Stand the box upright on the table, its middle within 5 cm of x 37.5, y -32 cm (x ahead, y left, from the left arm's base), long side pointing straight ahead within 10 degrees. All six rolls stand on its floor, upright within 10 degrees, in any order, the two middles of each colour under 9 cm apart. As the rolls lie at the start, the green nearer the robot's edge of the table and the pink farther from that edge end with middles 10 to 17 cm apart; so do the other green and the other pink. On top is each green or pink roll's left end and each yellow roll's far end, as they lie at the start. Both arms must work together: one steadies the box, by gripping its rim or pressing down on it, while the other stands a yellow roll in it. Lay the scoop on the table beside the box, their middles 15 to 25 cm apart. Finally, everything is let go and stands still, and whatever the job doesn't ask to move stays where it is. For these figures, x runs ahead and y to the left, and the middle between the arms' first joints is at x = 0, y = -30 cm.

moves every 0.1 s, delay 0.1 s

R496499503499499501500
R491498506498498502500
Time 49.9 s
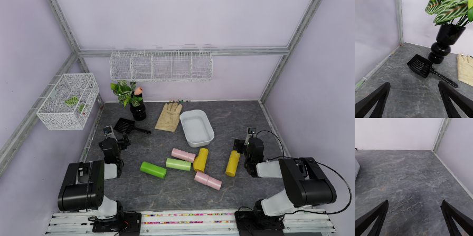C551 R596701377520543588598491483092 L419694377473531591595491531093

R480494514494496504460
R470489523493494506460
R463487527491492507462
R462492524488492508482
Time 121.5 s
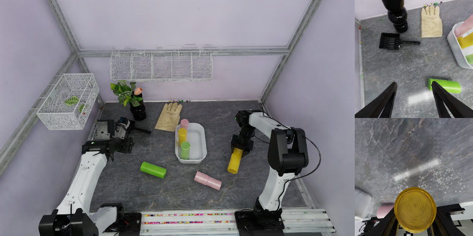C551 R581706355491597475591498458044 L442678357513579560597502477067

R500495500
hold
hold
hold
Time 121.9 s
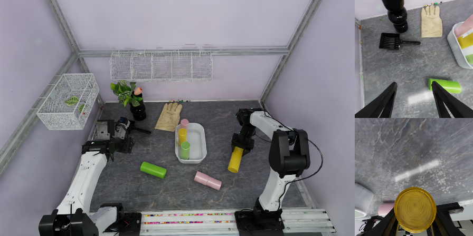C551 R580704355492597477591498458044 L442678357513579560597502477067

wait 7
R496499502501499501490
R493497503503498501490
R484490507508496501490
R476484510513494502490
R467475515519492502490
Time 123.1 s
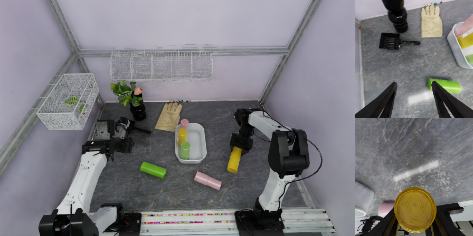C551 R578703355492597479592499461044 L442678357513579560597502477067

R462470517523491503490
R459469519524491503490
R458469521525491503490
R458470523525492503490
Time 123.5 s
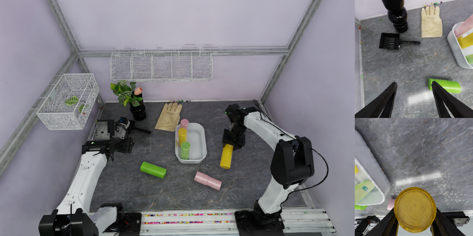C551 R565694359491600499596508474044 L442678357513579560597502477067

R458468525527492504490
R459466527528492504490
R460463529529492505490
R465465529530492505490
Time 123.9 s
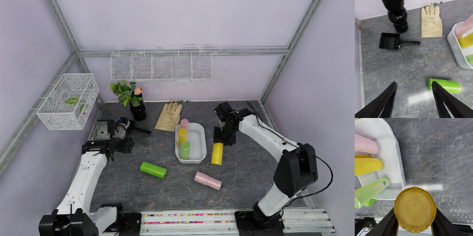C551 R551686361488598518598514490044 L442678357513579560597502477067

R468466530531491505490
R475470528532491505490
R479474526531490504490
R481475525532489504490
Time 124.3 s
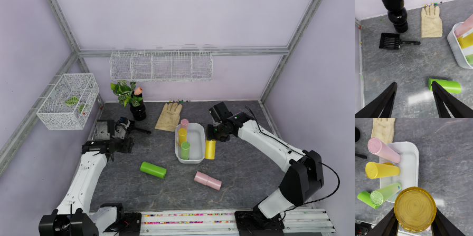C551 R542679365482590539598518504044 L442678357513579560597502477067

R480473527533488505490
R478470527534488506490
R477466528535488507490
R476463528536487507490
